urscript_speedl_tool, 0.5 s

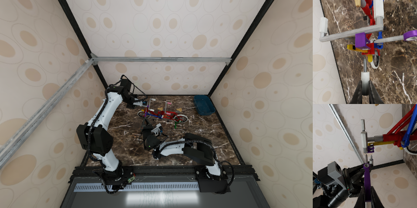R -71 568 343, -18 -11 98, -32 94 4, 9. L -128 552 457, 37 86 34, -20 43 -88, 11. Camera 793, 1 76 65, 100 -1 0

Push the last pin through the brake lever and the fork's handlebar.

speedl(in_tool([0.000, 0.001, 0.000, 0.00, 0.00, 0.00]), a=5) # right
rq_move(255) # right
speedl(in_tool([0.000, 0.003, 0.003, -0.01, 0.00, -0.01]), a=5) # left
rq_move(255) # left
